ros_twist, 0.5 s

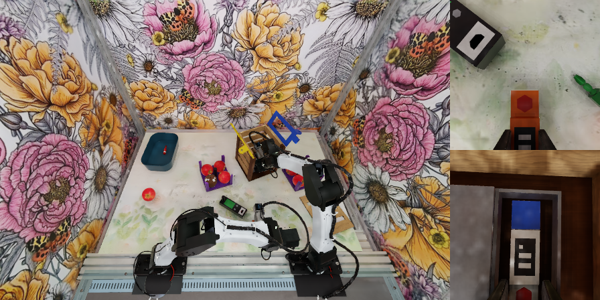R 470 -139 22, 46 17 -87, 40 -92 3, 31. L 121 -82 46, 49 3 -87, 8 -100 1, 24. Camera -138 63 879, 64 -1 -77, 0 -100 1

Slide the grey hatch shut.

right_twist: {linear: {x: -0.093, y: -0.007, z: 0.027}, angular: {x: 0.18, y: -0.33, z: -0.02}}
right_gripper: {position: 0.030}
left_twist: {linear: {x: 0.000, y: 0.000, z: 0.000}, angular: {x: 0.00, y: 0.00, z: 0.00}}
left_gripper: {position: 0.018}
